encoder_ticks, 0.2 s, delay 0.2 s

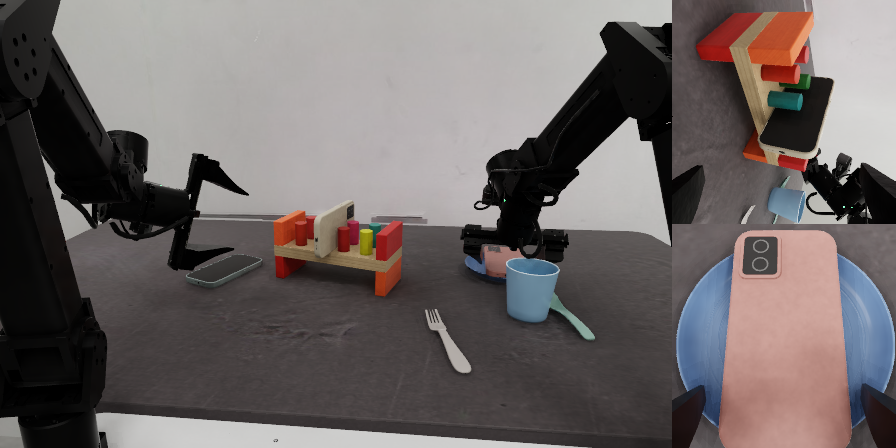R joints 14 116 76 -14 13 18, 498 -221 40, 61 -8 -79, -15 -99 -1, 87. L joints 11 78 35 10 51 -64, 353 240 146, 68 -65 -34, 26 -22 94, 87. Camera -355 3 346, 96 10 -27, 10 -99 0
2207,3368,2918,1893,2194,2249,87,2175,2937,2448,2163,2627,1321,87

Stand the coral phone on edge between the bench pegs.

2206,3377,2910,1910,2194,2244,87,2175,2937,2448,2163,2627,1321,88
